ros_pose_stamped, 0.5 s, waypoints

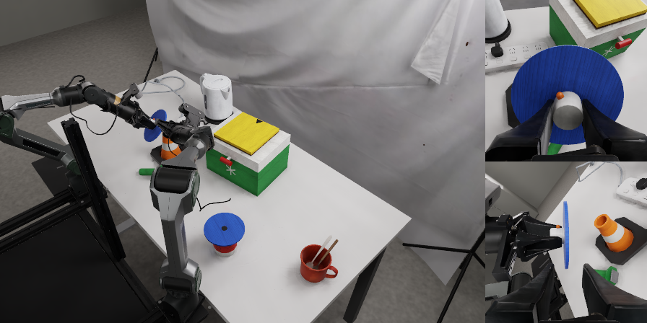R 250 100 263, 4 90 -43, 63 -35 -69, 30. L 244 215 236, 65 -29 -70, -30 -95 12, 30. Camera -230 -798 1037, 49 55 -68, 75 -67 0
right_pose: {position: {x: 0.2503, y: 0.0995, z: 0.2633}, orientation: {x: -0.799, y: -0.275, z: -0.195, w: 0.498}}
right_gripper: {position: 0.0303}
left_pose: {position: {x: 0.2436, y: 0.2151, z: 0.2362}, orientation: {x: 0.914, y: -0.116, z: 0.371, w: 0.113}}
left_gripper: {position: 0.0298}

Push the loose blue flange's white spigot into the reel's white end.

right_pose: {position: {x: 0.2491, y: 0.0972, z: 0.2576}, orientation: {x: -0.802, y: -0.272, z: -0.185, w: 0.499}}
right_gripper: {position: 0.0298}
left_pose: {position: {x: 0.2396, y: 0.1944, z: 0.2339}, orientation: {x: 0.908, y: -0.149, z: 0.368, w: 0.135}}
left_gripper: {position: 0.0176}
